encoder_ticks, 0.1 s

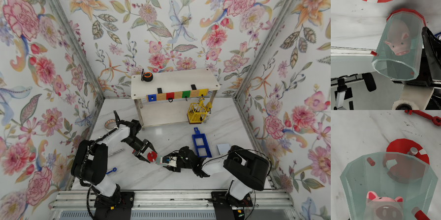R joints 55 96 27 35 -15 -29, 186 38 39, 24 80 -55, 96 -11 27, 51. L joints -17 95 61 -71 52 -55, 183 111 124, -37 -71 -60, 76 -60 24, 57. Camera -110 31 878, 64 1 -77, 0 -100 -1
2671,3145,2356,2447,1877,1716,51,1852,3126,2740,1245,2638,1420,57

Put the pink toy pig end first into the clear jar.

2671,3145,2356,2447,1877,1716,11,1853,3119,2738,1244,2638,1416,58
